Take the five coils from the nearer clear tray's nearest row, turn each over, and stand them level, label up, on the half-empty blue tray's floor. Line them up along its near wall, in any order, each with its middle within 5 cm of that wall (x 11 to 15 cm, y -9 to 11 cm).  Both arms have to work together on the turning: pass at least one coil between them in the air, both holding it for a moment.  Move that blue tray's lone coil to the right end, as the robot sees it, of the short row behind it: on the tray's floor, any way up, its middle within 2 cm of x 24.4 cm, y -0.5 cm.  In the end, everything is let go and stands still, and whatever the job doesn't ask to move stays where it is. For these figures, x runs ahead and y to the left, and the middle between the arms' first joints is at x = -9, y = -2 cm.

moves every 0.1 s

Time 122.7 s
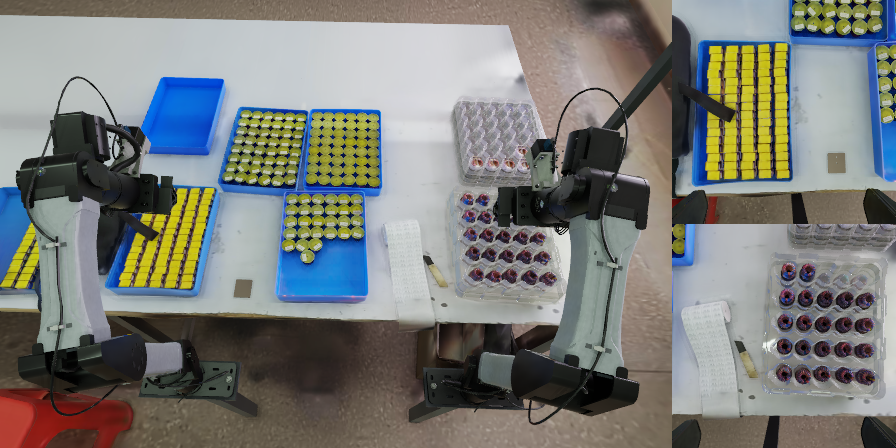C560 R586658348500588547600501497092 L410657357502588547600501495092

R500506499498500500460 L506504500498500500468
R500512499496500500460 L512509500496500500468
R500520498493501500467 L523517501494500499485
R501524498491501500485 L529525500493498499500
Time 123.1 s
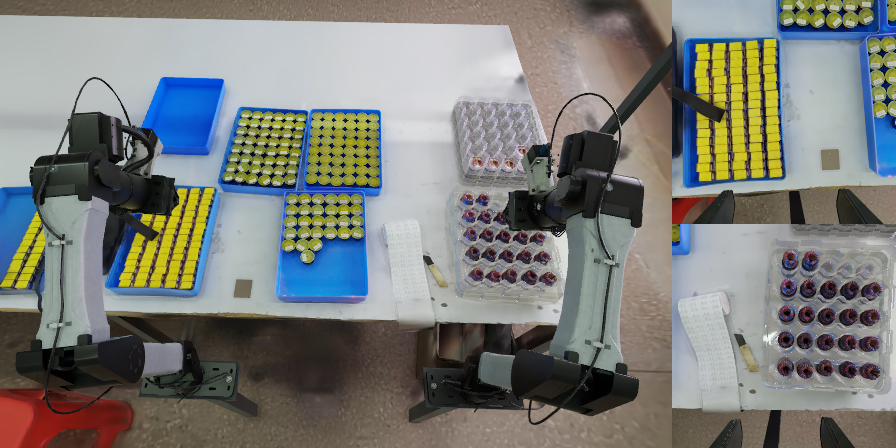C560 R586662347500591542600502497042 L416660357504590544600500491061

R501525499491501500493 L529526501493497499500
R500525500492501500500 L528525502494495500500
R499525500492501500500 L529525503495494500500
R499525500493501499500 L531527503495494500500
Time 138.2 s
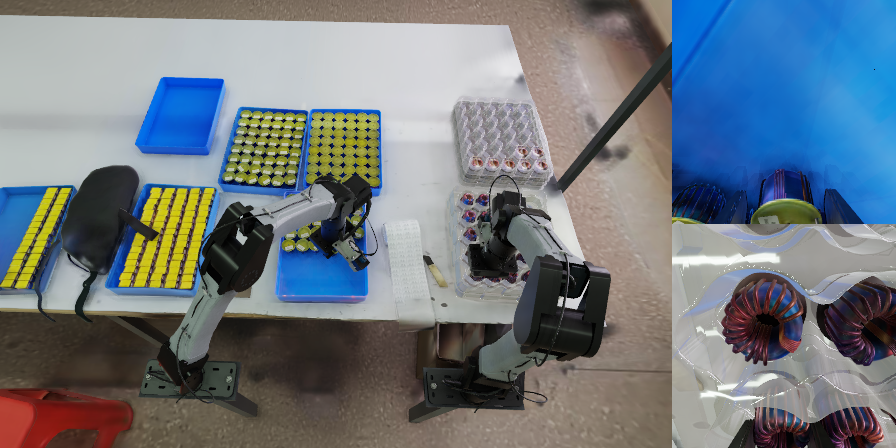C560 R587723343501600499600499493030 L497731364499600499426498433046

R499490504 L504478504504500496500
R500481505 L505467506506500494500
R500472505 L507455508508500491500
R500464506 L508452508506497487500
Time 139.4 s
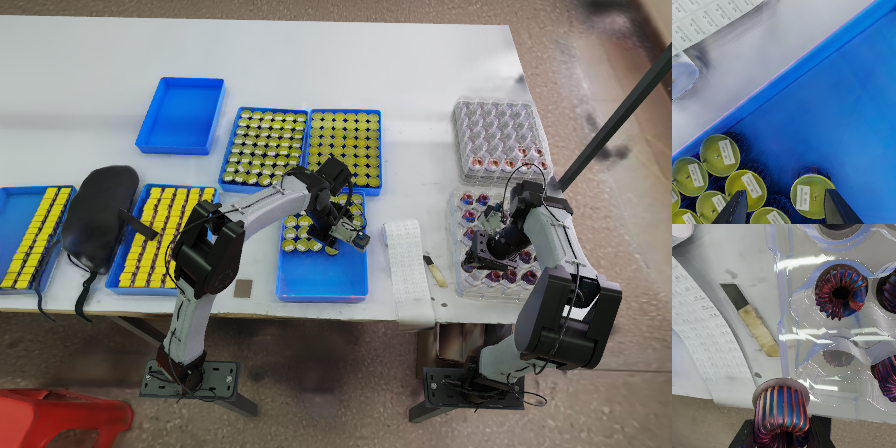C560 R576710344469595505593531482030 L504719364538592494444518419055

R465475512515507525490 L510468493488488474534
R464475511515507525490 L511466493488489473516
R463474511515507525490 L510466492487490473500
R463473510515506526490 L510465492486492473500
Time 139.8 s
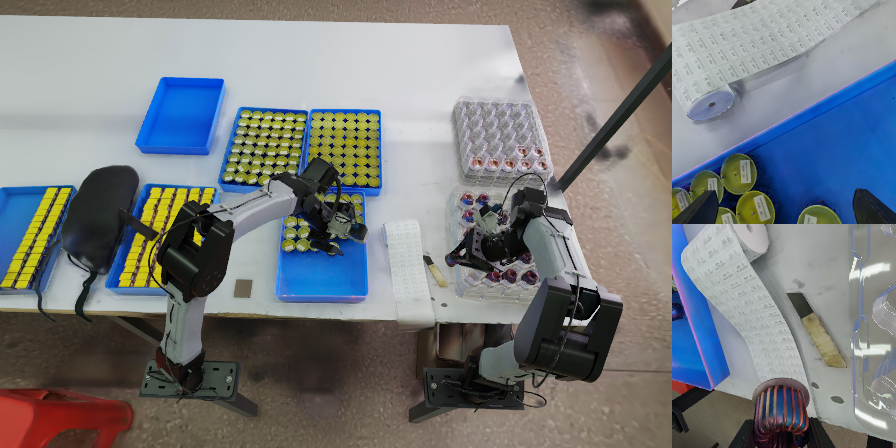C560 R567707346448584518581555479030 L508715364560579490457523413080

R463472510514505526490 L509465492486493474500
R462472509513504527490 L509465491485494474500
R462471508513504527490 L509464490485496474500
R460470506512502528490 L508463490484497474500
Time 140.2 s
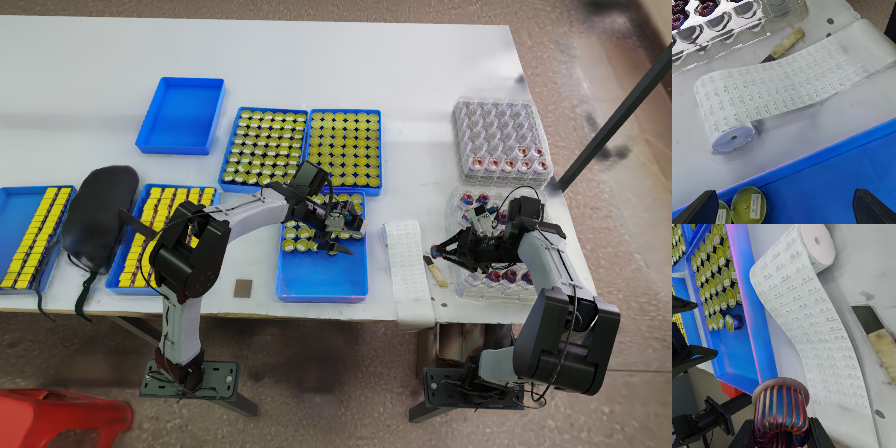C560 R557704350431566531564575481030 L513711363579560487467523409080

R459469504511501529490 L507463490484499475500
R459468502509501529490 L506463489483500476500
R459468500507500529490 L505463489482502477500
R462469497504499529490 L508466486480504479500
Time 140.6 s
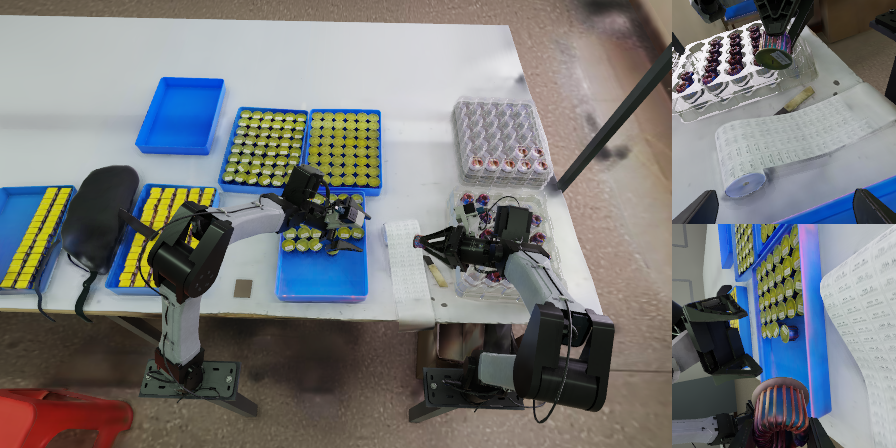C560 R547699353419542541543590492030 L518704362592535482473524407080

R465472495500499528490 L510470485479505481500
R472478492496498525490 L513478482477506486500
R479482490493498521490 L513491481474507492500
R485486491493498516490 L514498480475508497500
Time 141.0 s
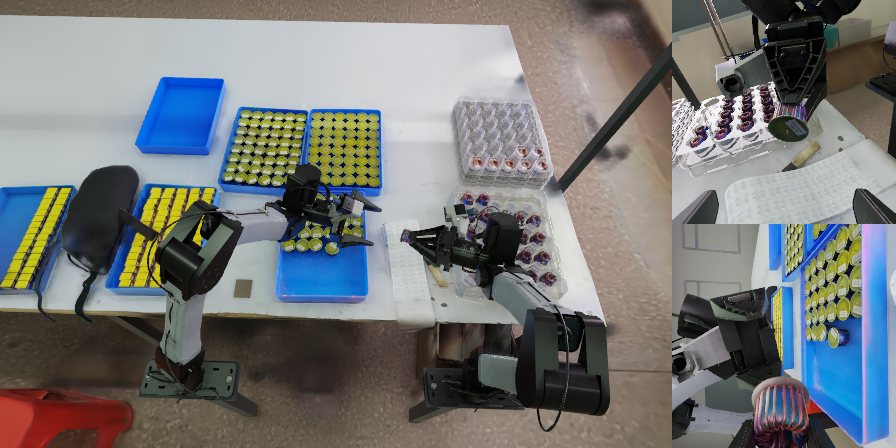C560 R539694354412521542522598497030 L524694360596512475473522406080

R489489493494498511490 L509501484479506500500
R491492495495497509490 L507499489482505500500
R492492497498498507490 L506496492485504498500
R493492497500498506490 L506498493486504499500
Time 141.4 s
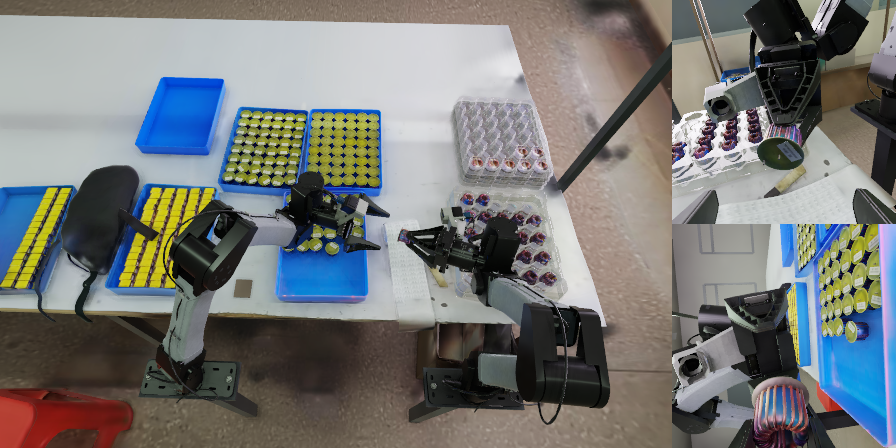C560 R538693353410515541513599493030 L527693357595504469469513406080

R493493497500498506490 L506499493486504500500
R494493497500498505490 L506497495487504499500
R494494497499498504490 L505496497490503500500
R495493497501498502490 L506495498488505500500
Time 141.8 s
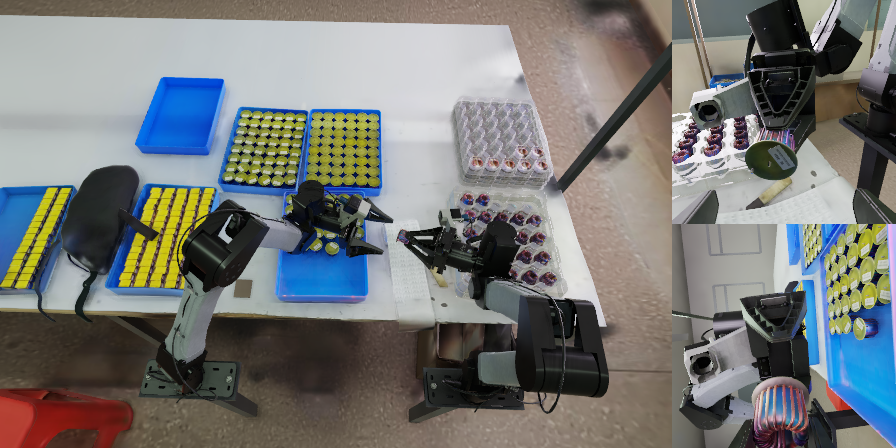C560 R537693353410511541508599491030 L529694355594498465465506407080

R496493498502498501490 L507490499489506496500
R496493498503498500490 L506492500489505498500
R496493498504498500490 L503498500487503503500
R497493499504499500490 L501495501492501503500
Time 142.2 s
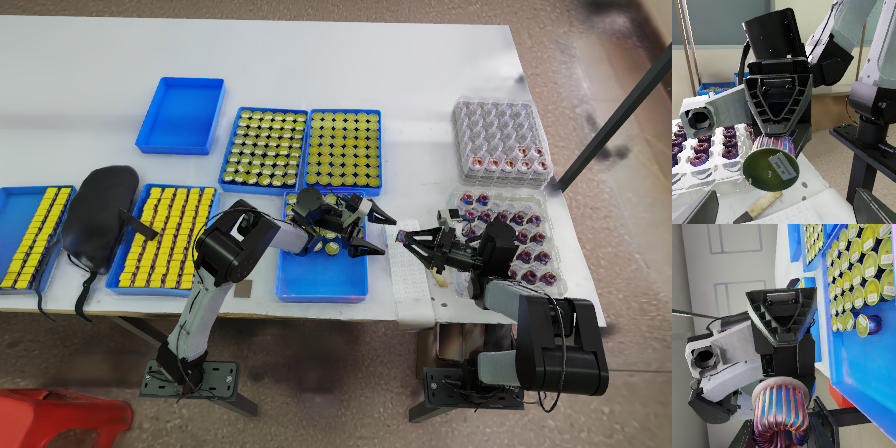C560 R536692352409510540507599491030 L530694354592493461460500408080

R498494499503499500490 L501491502497500500500
R499497499 L502491503
R500497499 L502492503
R500497500 L501493502
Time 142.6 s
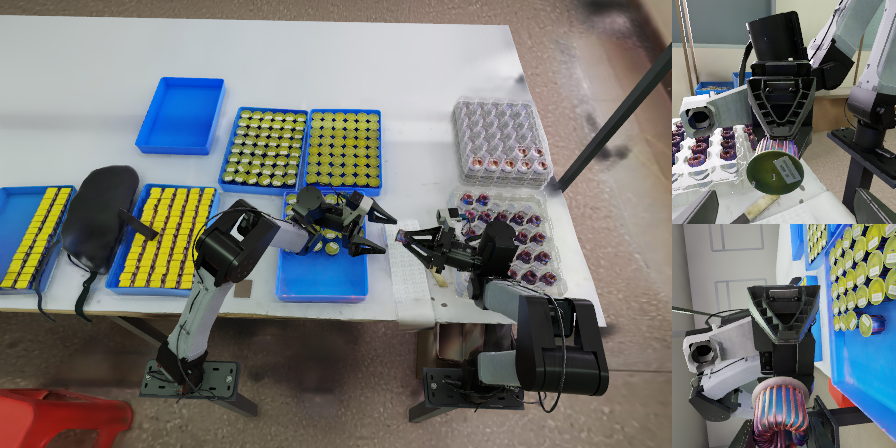C560 R536692352409510540507599492030 L530693354591492460460498408080

R500497500 L501495501
L500496501
L500496501
L500497501
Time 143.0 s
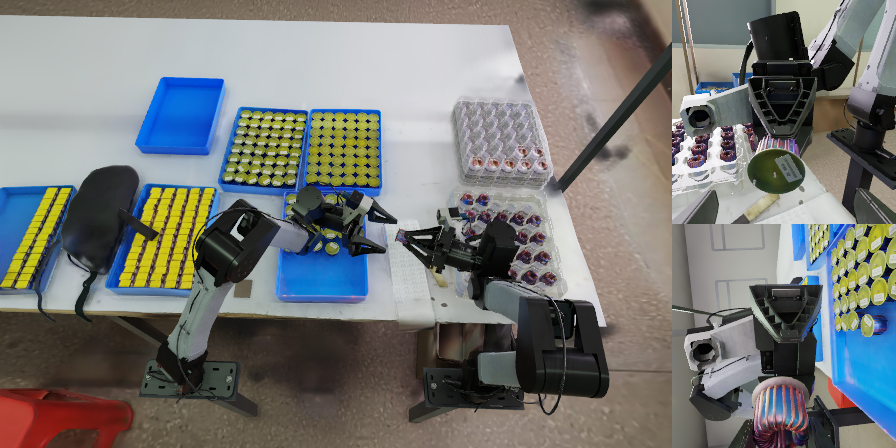C560 R536691352409509540507599492030 L530693354592492460460498408080

L500497501
L500497501
L500498501
L500498501
L500498501
L500498501
L500498501
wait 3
L503499499500500500483
L506498499500500500483
L509498498500500500491
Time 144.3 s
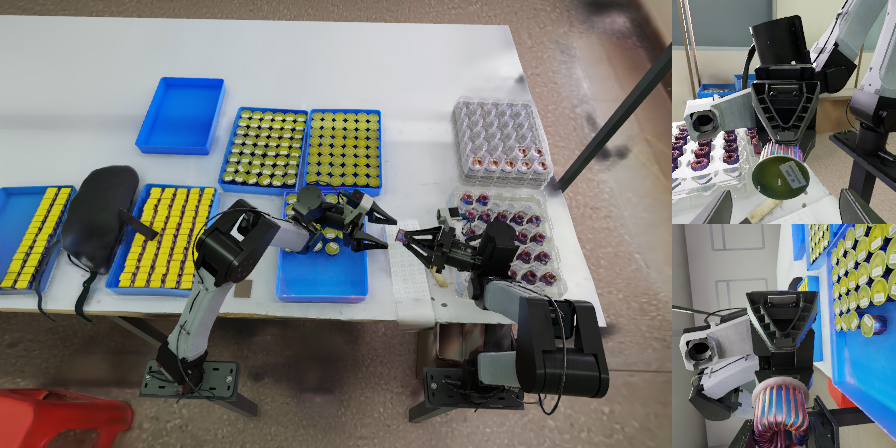C560 R536691352409509540507599492030 L531692355592492461461498408063

L510500497
L510501496
L510501497
L508502498
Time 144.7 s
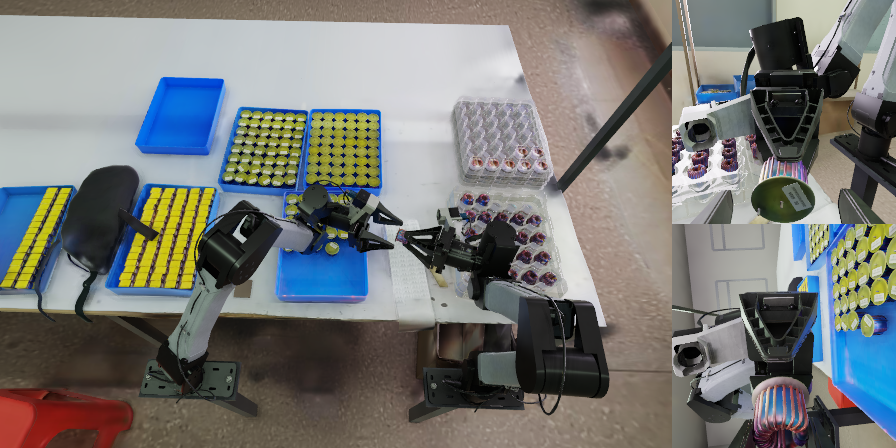C560 R536691352409509540507599492030 L534691354592491461460498408063

L508503498
L508504498
L507504498
L504505499
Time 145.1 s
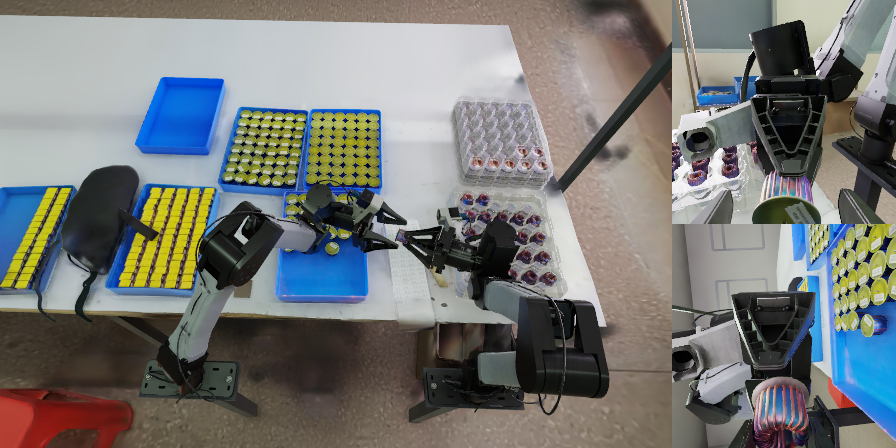C560 R536691352409509540507599492030 L536690353592491461460499408063

L502507499
L502507500
L502507500
L502507499
L501507499
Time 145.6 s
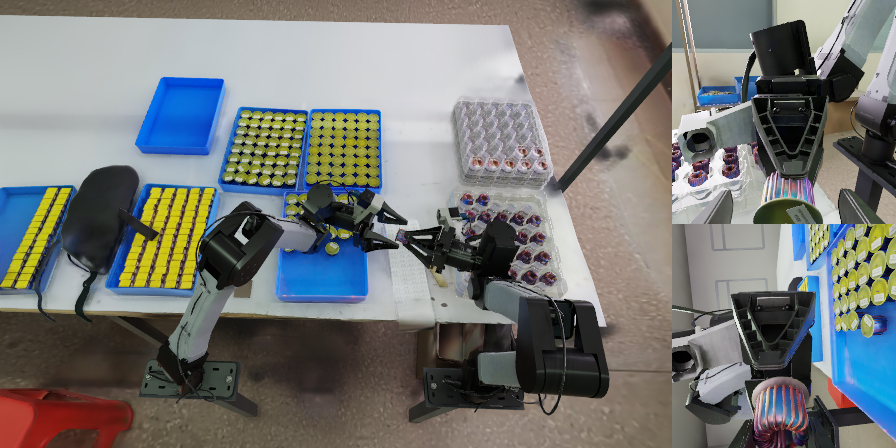C560 R536691352409509540507599493030 L536690353592491461461499408063

L501506499
L501506500
L500506500
L500505500
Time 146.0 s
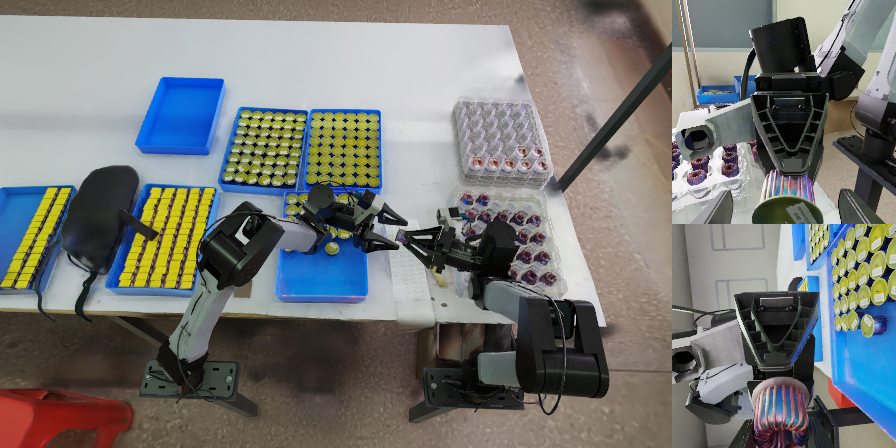C560 R536691352409509540507599493030 L537691353592492461461499408063

L500503500
hold
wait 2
L500502500500500500490
L500502500500500500490
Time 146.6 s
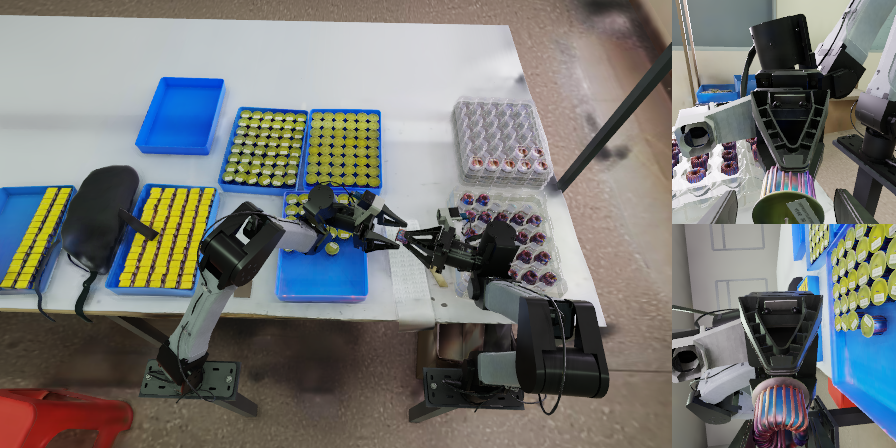C560 R536691352409509540507599493030 L537691353592492461461498408055

L500502499500500500468
L500500499500500500472
L500499499500500500487
L500499500500500500492
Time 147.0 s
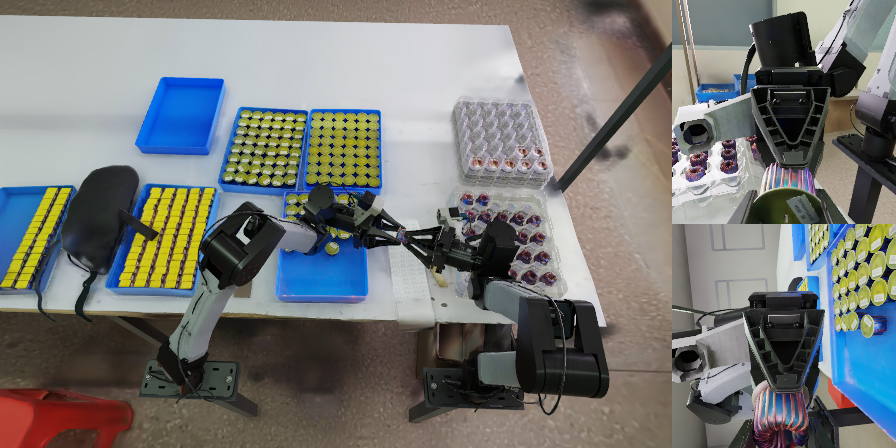C560 R536691352409509540507599493030 L537692353592492461461498408034

L500499500500500500492
L500499500500500500492
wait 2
R500500500500500500525
R500500500500500500525
R500500500500500500515
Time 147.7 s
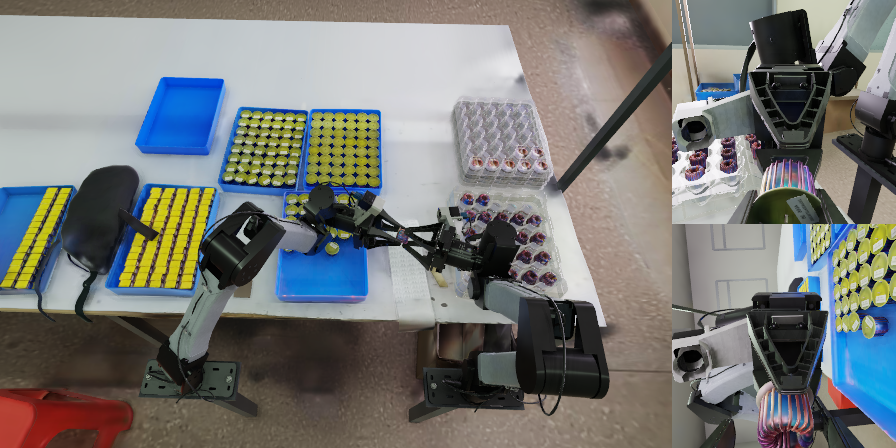C560 R536691352409509540507600493054 L537692353592492461460498408034

hold
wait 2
R505501497
R511501495500500499500
R516501493500501495500 L499500500501499502490
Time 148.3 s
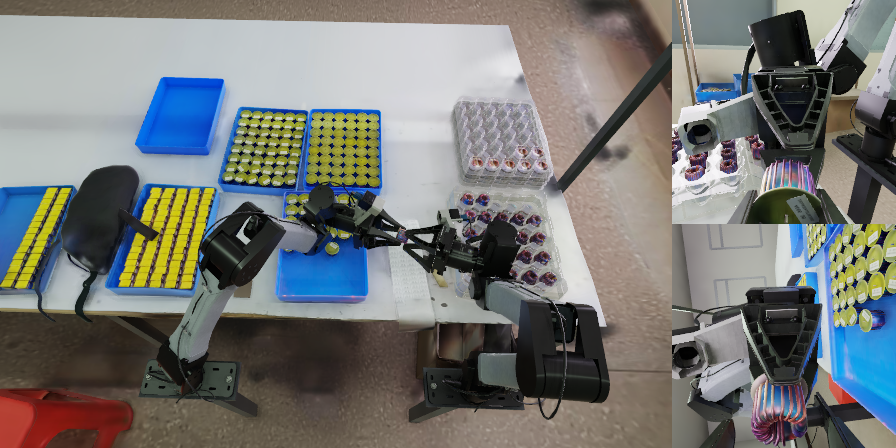C560 R537692351408512538507599488054 L537693353592493461461496408034

R519499494502502491500 L498500499502499505490
R521494496509501488500 L496497497505498508490
R523493499513501485500 L493490495510497510490
R527497499514500482500 L490482493516497509490
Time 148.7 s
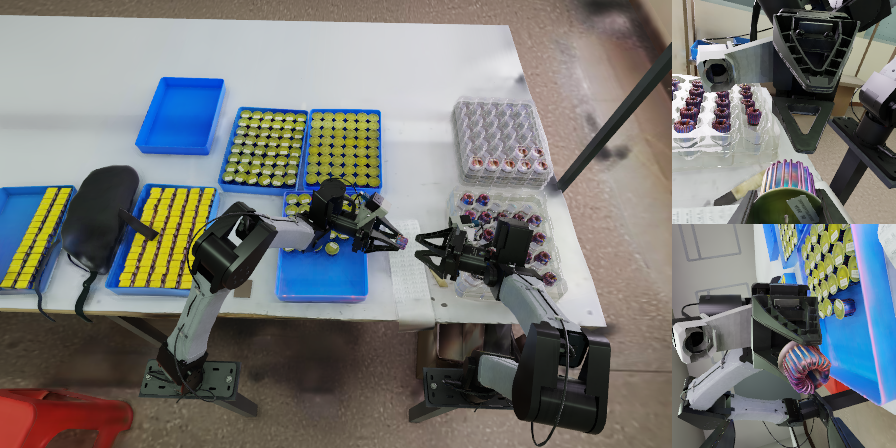C560 R543693347410523538515596478054 L536699353593509463465479408034

R529500499514500479500 L488481492521498508490
R534504502514500475500 L487486492522498510490
R537510504511499471500 L488489493522498511490
R539516504507499469485 L491487496522499512490
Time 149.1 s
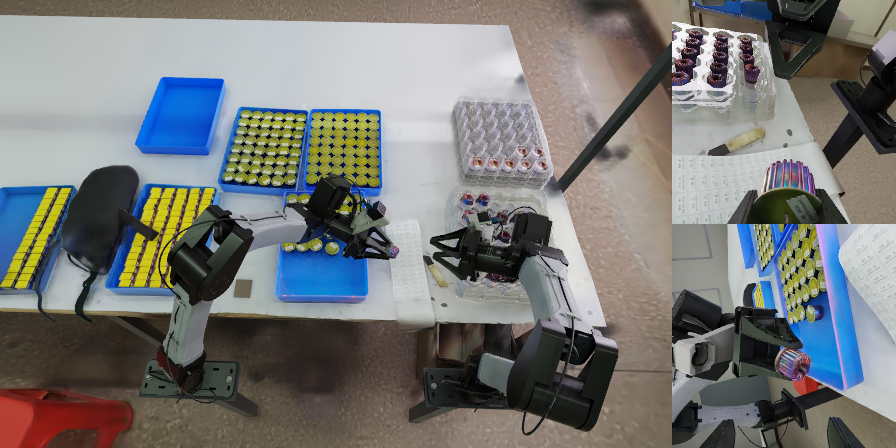C560 R552692346417539540534592481050 L530703349588534467473478406034

R540519503505498469485 L492484498522499513490
R541520501500498469492 L492483499521499513490
R541521499496498470500 L491485499519498514490
R541521498494497471500 L491487499517497516490
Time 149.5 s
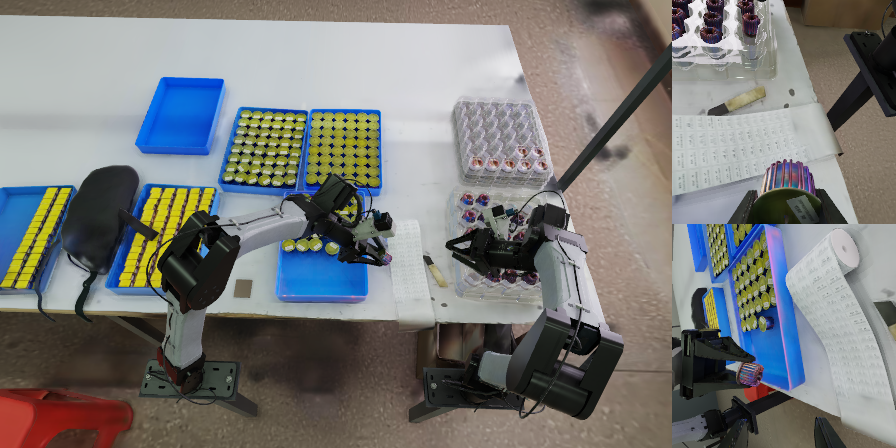C560 R563694346430560538559579483039 L526706346577558473479483404034

R542522496491497472500 L490488499515497517490
R542522495489497472500 L490489500515496517490
R543521494488497473500 L490489500514496517490
R543520493488496473500 L489489500513495518490
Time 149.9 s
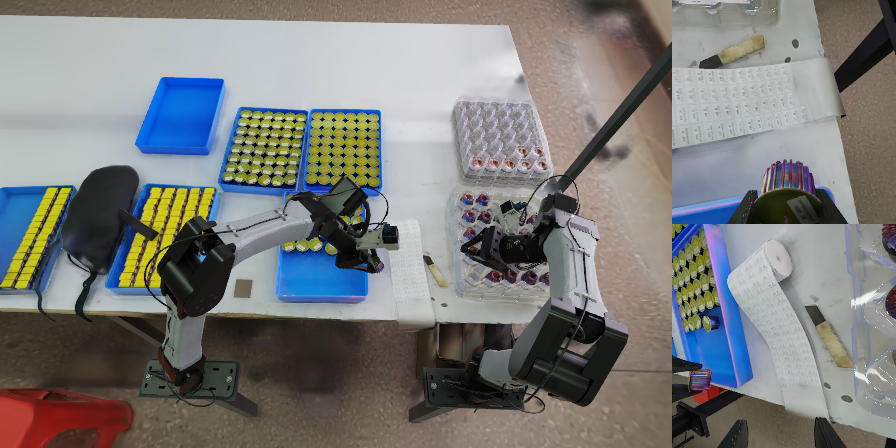C560 R573698346447580530578559481039 L521709343559578481485488402034

R543520492487496474500 L489489500512495518490
R542520491486495474500 L489490500512495518490
R542519491485494474500 L489492501511494519490
R542518490485493475500 L489496500510493520490
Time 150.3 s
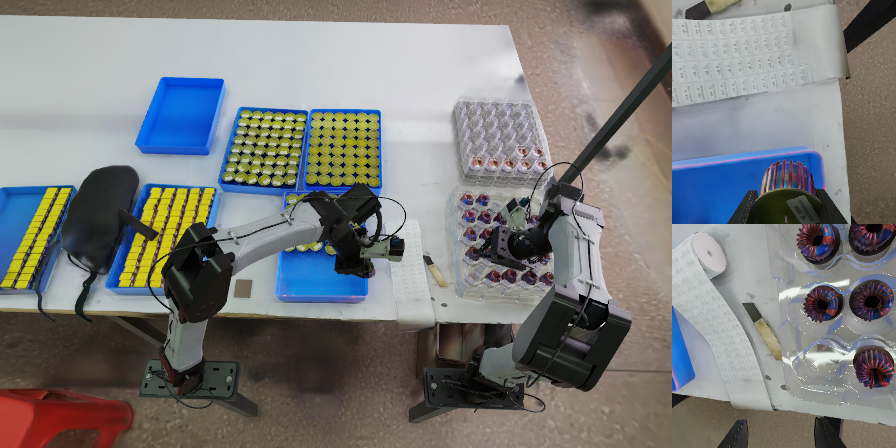C560 R584702345468593519592536481039 L517708340539592490488495401034

R541518490485493475500 L489501501510492521490
R535521490485491475500 L490512501509491522490
R529524490484490476500 L490521502508490524490
R521527492487492481500 L493524504506491518490
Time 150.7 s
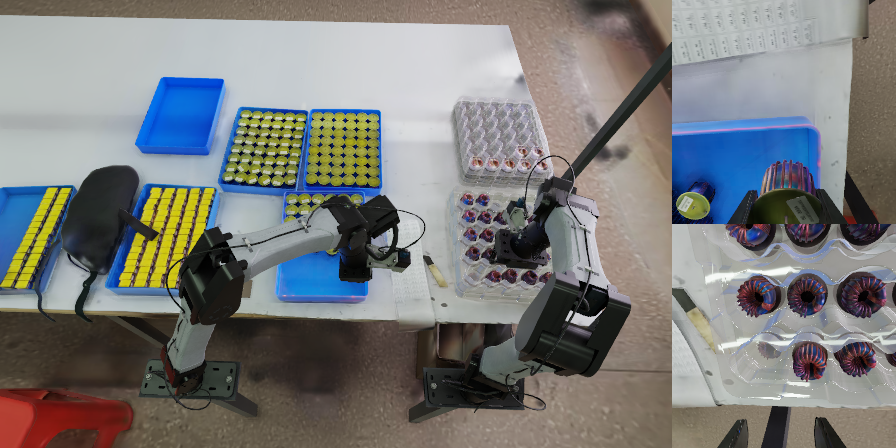C560 R593706343489599506599512488039 L513712338515599499493501400034

R517527494490495486500 L496522506505492510490
R511526491491498491500 L497517506503494506490
R505526488491499495500 L498512504502495503490
R503525488492500498500 L498514500500496503490
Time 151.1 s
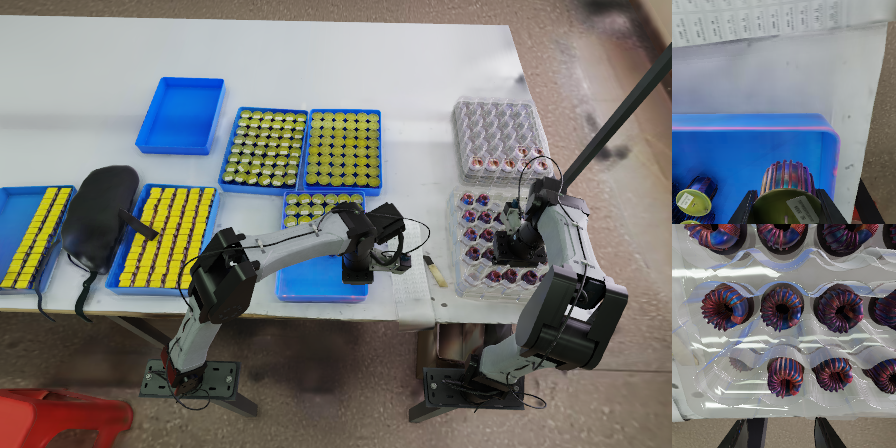C560 R596710344498600504600502492039 L513715340509599505496505400034

R502523489493500499500 L498515498499497502490
R501523489493500499500 L496517497498497502490
R500523489493501500500 L495519496497497503490
R500521489493501500500 L495517496497498503490
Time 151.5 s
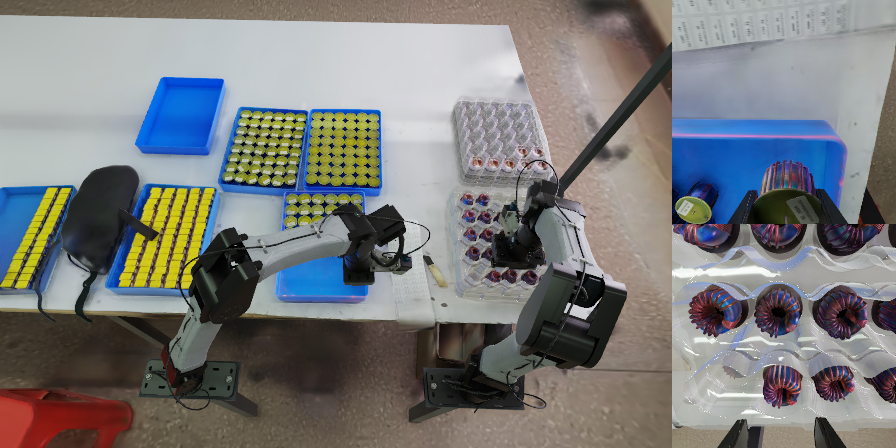C560 R596713344499600504600502492039 L514717341510599506497506400034

R500520489494501500500 L495517496497498503490
R500520490494501500500 L495516496497498503490
R500518489494501500500 L495514495497498503490
R500517489494501500500 L495513495497498502490
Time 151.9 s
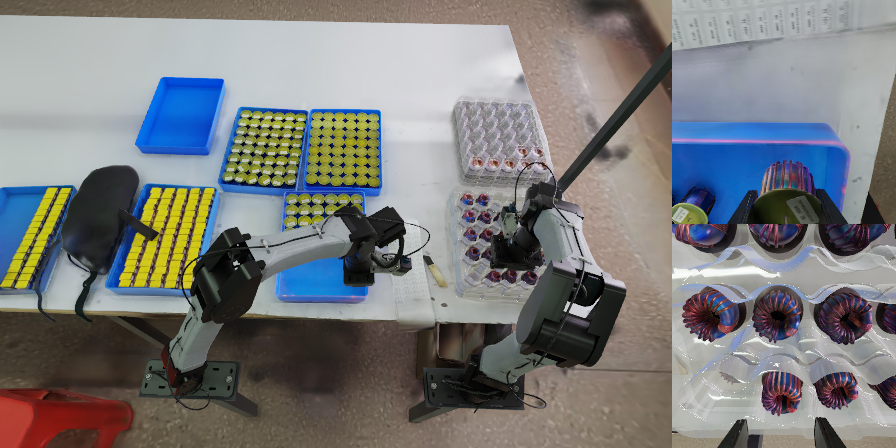C560 R596714344499600504600502492039 L514719341509599506497506400034

R500516489494501500500 L495511496498498502490
R500515489494501500500 L495510496498498502490
R500514489494501500500 L495509496498498502490
R500514489494501500500 L495508496497498502490
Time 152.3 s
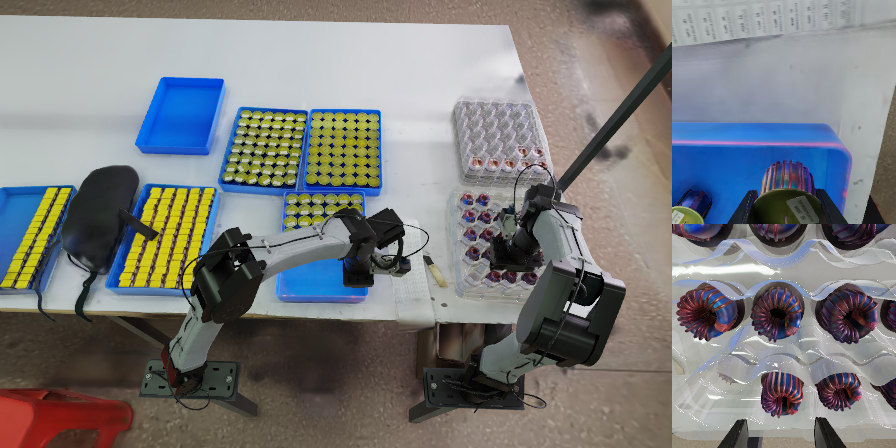C560 R596716343499600502600502492039 L513720340509599505497506400034

R500511491495501500500 L496506496498498502490
R501507495497501500500 L498504497
R501503498 L498504497
L499503498
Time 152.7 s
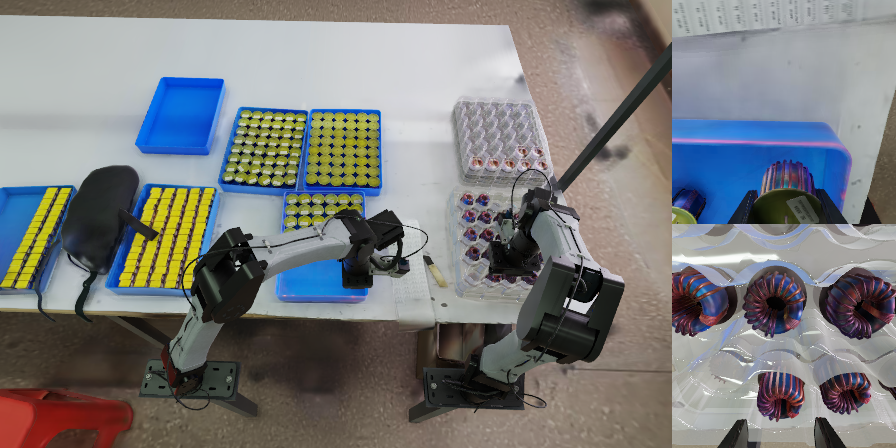C560 R596718342499600499600501492039 L512721340507600505499505400034

L500502498
hold
hold
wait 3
R500505500 L499508500499500501490
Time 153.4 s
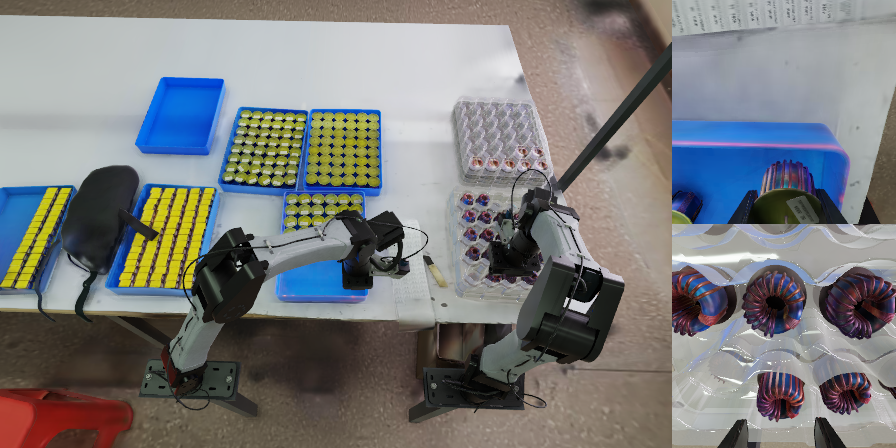C560 R596718342499600499600501492039 L512722340507600504499504400034

R499510501 L497516500498500503490
R498513500 L497521500497500504490
R498513499 L497523501498500503490
R499509499 L499516502
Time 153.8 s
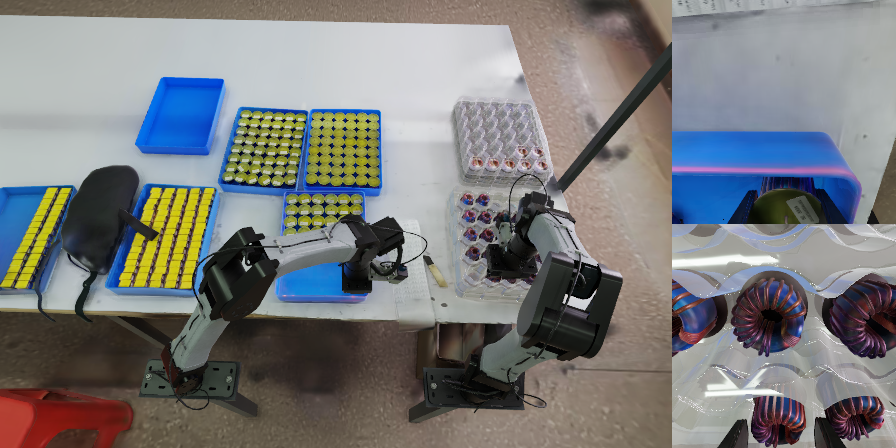C560 R596722342499600499600501492039 L511729339503600501499501400034

R498506499 L500510502500500501490
R498504498 L500504503
R498503498 L501502503
R498502498 L502500504
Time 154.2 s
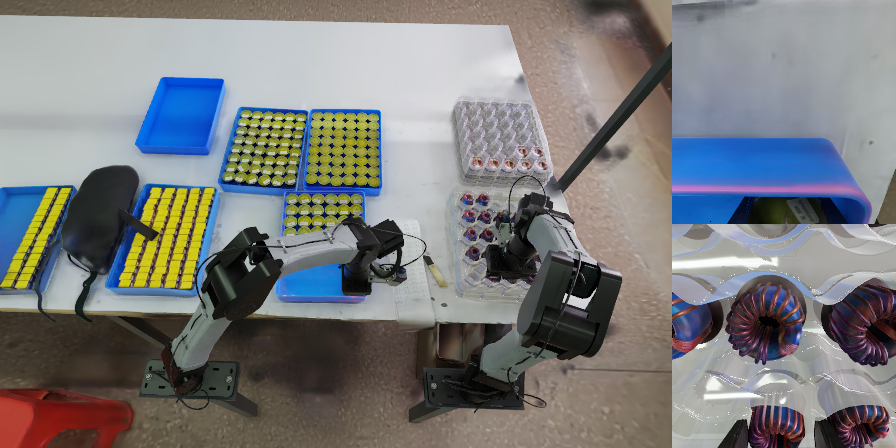C560 R597723342500600500600500492039 L511731338501600500499500400034

R498502498 L502499504
R498501498 L502499504
R498501498 L502499504
R498501498498500500481 L502499504501500499514
R498501498498500500481 L502499504501500499514
R498501498499500500490 L502498503501500499509
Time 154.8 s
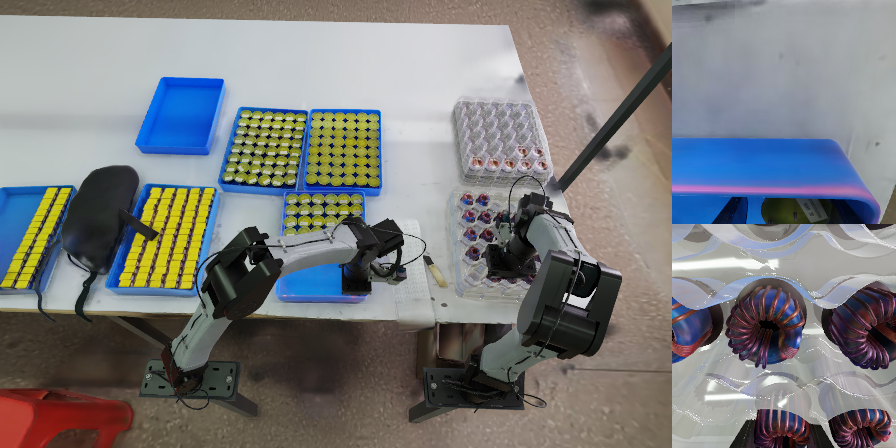C560 R596723343499600500600501491030 L511731339502600501499501400046

R498501499499499500491 L501499500
R498501498499499500491 L502499500
R498501499 L501499500
R500495501 L503489501501500497500
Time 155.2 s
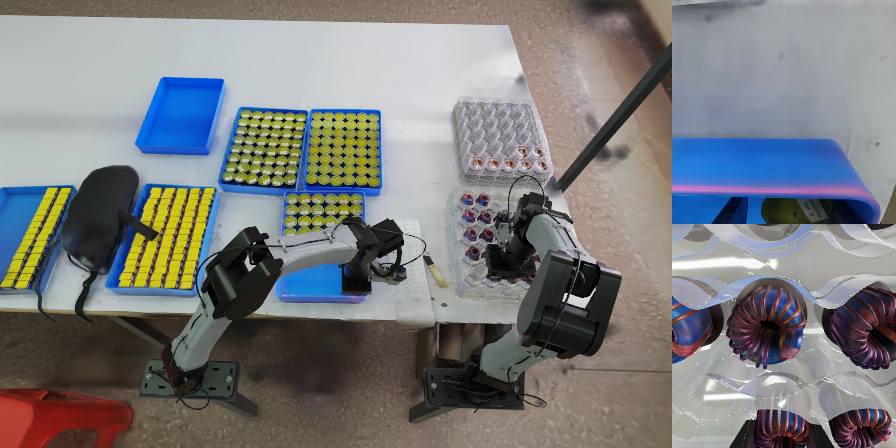C560 R596723343500600499600500492029 L511731339502600501499501400046

R501490503 L506479503502500494500
R501481504 L507467504504500491500
R502472504 L509455504505500489500
R502465505 L509453504504500486500
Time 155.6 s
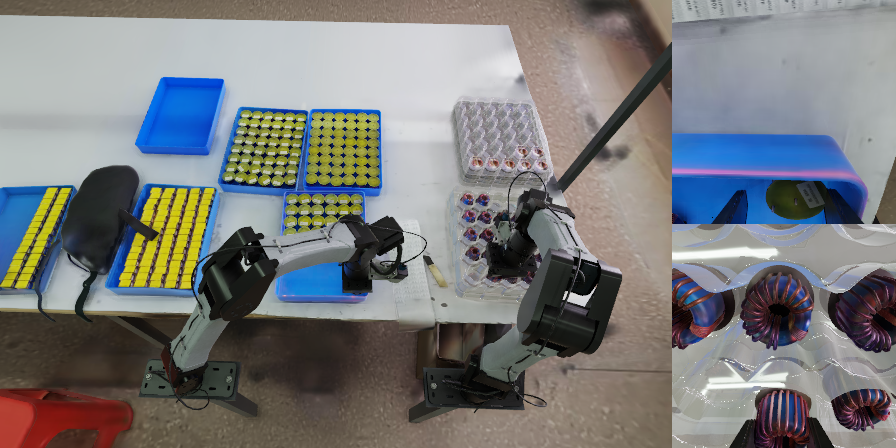C560 R595720342498600495600502492029 L512726340506600503499503400046

R504460507504501499490 L508458504502501484500
R500464508509505504490 L506467504498502481500
R496469509513509509490 L500475504495502480500
R489472515518512513490 L499478505493503478500
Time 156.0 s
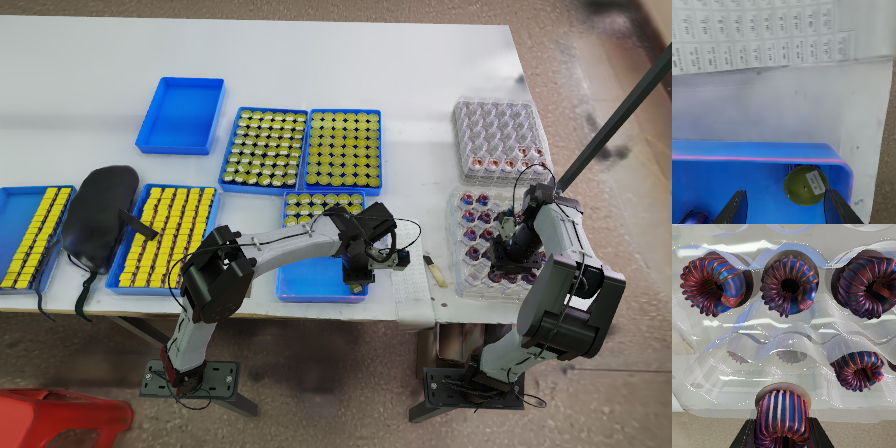C560 R594714341492600495599508488029 L516719342526596503499503400046

R482473517520513516490 L501477503493504477500
R473474517521513519490 L503475501493505476500
R468476515520513521490 L503474500493506476500
R466477516520512522490 L503474500493506476534
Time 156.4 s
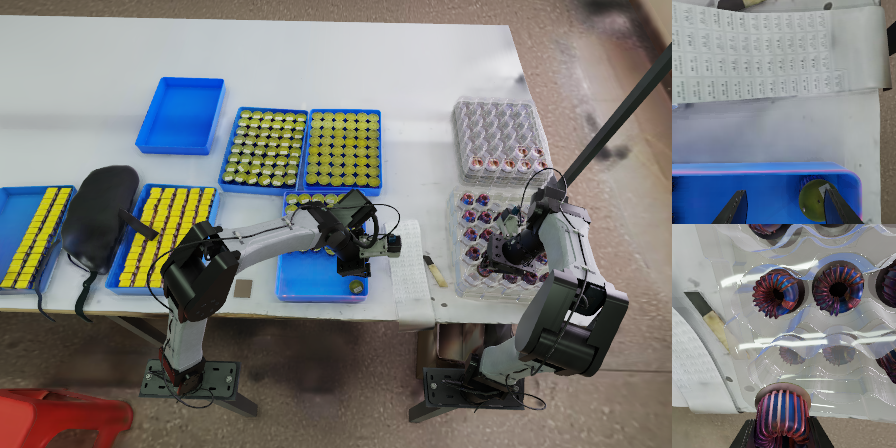C560 R586710343475596510594527478029 L519715346549587497497498400055

R464475516521512523490 L503474500493507475534
R462474516520510524490 L503474500493507475516
R461472516520509524490 L503473499493507475500
R461472516519508525490 L503472499493508475500
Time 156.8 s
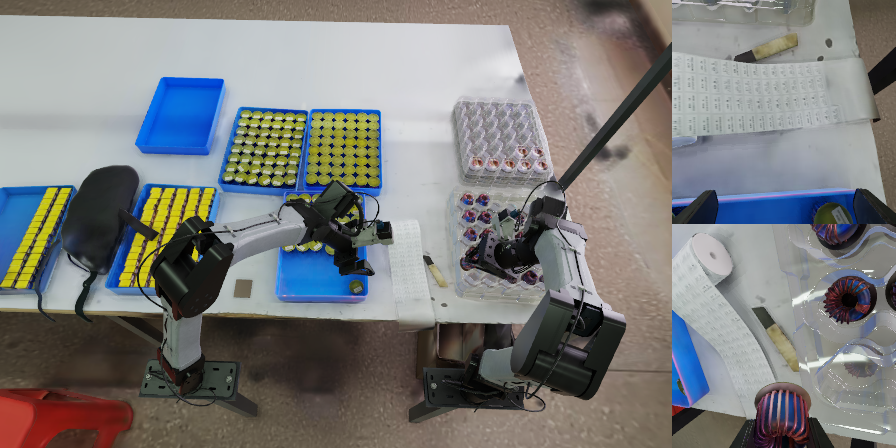C560 R576708345458586527583549473029 L521711349569571490492494400080

R458471514519506526490 L503471498494508475500
R455470513518503527490 L503471498494509475500
R455468512517502528490 L502474497493509476500
R455468511515500529490 L502476497492509477500
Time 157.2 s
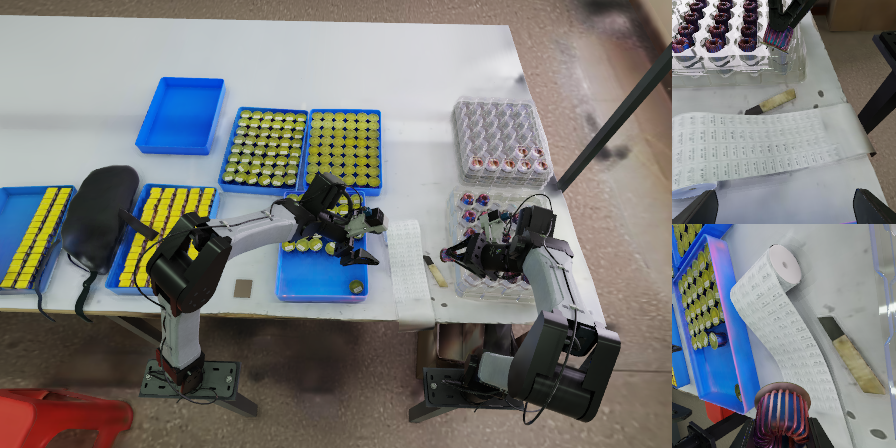C560 R563705349441570541568570478029 L525703353586549485484498401080

R455467509513499530490 L501482497490509478500
R455467507511497530490 L505489495488509480500
R456467504509497530490 L507495492486509483500
R468471500505497523490 L503501490486507491500
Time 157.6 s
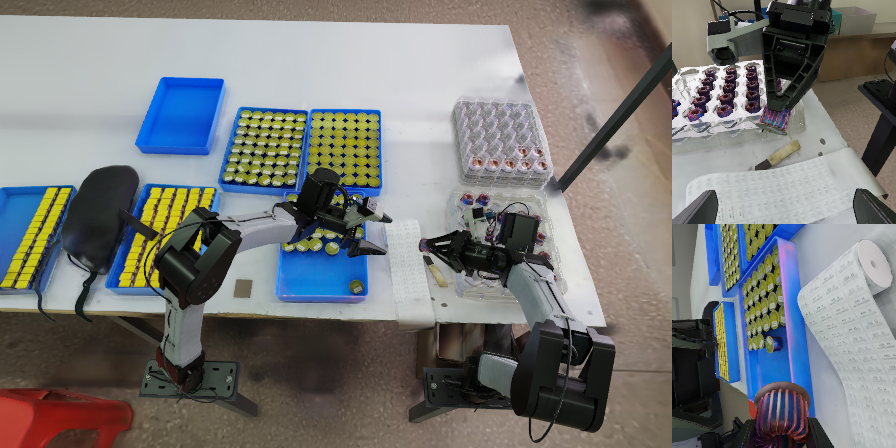C560 R551701352426548547548587488029 L530695355594524477475503403080

R472473497502496522490 L504502490486507494500
R476474500504496519490 L507499492489506493500
R476475500504495518490 L509499493489506493500
R480479497501496516490 L506502493489505497500
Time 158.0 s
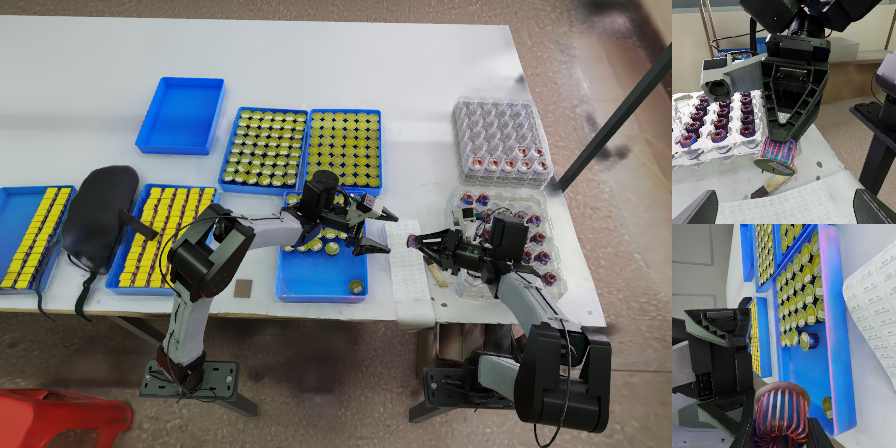C560 R544697353418534547534594492029 L532694355595512471471502404080

R484481497500495515490 L506501493489505497500
R486483498500495514490 L507497494492505495500
R487485498500495513490 L508497494492505496500
R488486497500495512490 L508498495492505497500
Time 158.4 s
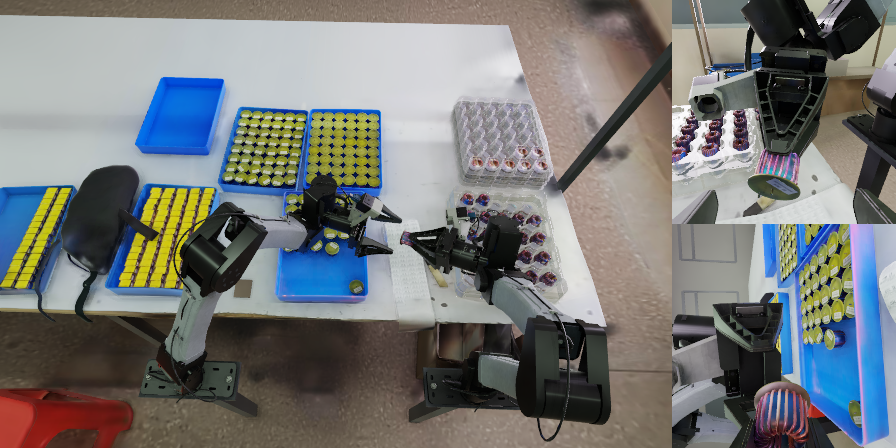C560 R540695353414523546523597493029 L534693354594503467467501406080

R489487497499495510490 L508496496493504497500
R490487497499494512490 L507495497493505495500
R490487497501494513490 L507496498493505493500
R493490496499495511490 L506500498492504497500
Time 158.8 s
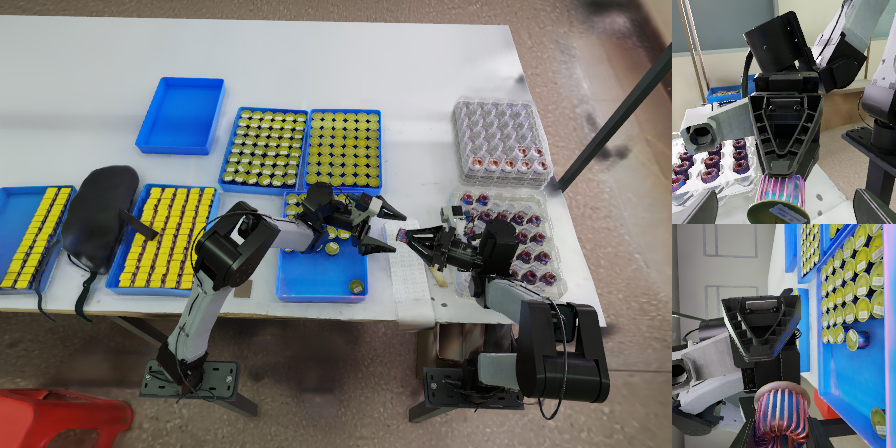C560 R537693354411513543512599496029 L536691354592493462463506407080

R495493494495495507490 L505504498490503502500
R497491496498496504490 L504499498493502502500
R498488498503497502490 L503496498496501501500
R498488499504497501490 L503497498
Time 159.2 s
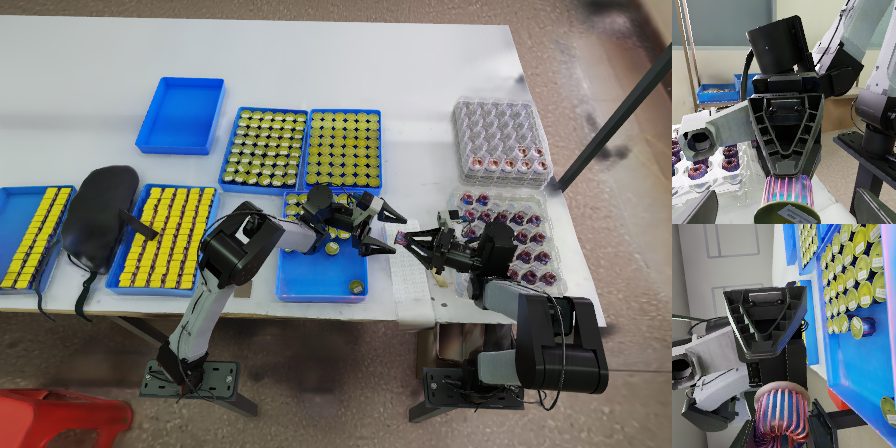C560 R537694353410512541508599489029 L536692353592492461460499408080

R498489499505497500490 L503498499
R499490499505498500490 L503498499
R499490501505499500490 L502498500
R500491501505499500490
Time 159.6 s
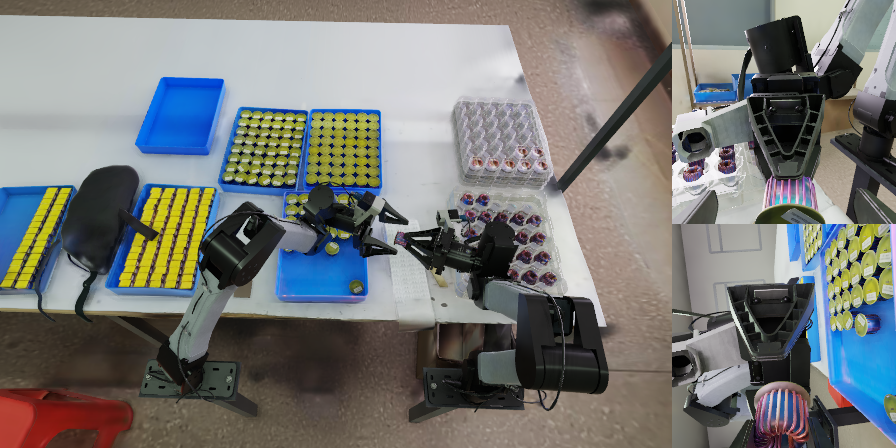C560 R536693352409511540507599490029 L536692353591492460460498409080

R500493501503500500490
R500494502
R501495502
R501497503
